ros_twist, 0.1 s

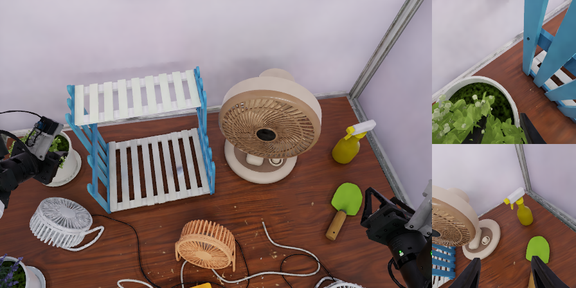R 299 -352 250, 91 -21 -37, -36 -85 -39, 57. L 591 327 137, 67 -30 -68, -57 -79 -21, 35. Camera 161 12 807, 49 -10 -86, -19 -98 1

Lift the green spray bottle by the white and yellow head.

right_twist: {linear: {x: 0.090, y: -0.031, z: -0.017}, angular: {x: 0.07, y: 0.44, z: -0.15}}
right_gripper: {position: 0.056}
left_twist: {linear: {x: -0.090, y: -0.032, z: 0.089}, angular: {x: -0.40, y: -0.07, z: -0.15}}
left_gripper: {position: 0.036}
